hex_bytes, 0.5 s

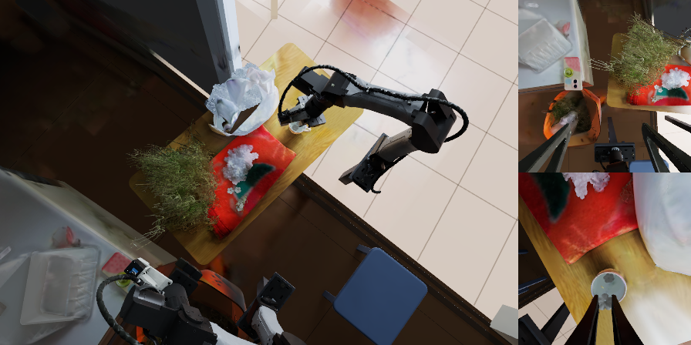R 134 999 334, -32 94 -13, -34 2 94, 19. L -218 788 -126, -36 89 29, 64 1 77, 93. Camera 1089, 0 99 16, 100 0 0

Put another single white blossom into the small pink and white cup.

7FC8458D27F2807800D20800800800800800800000
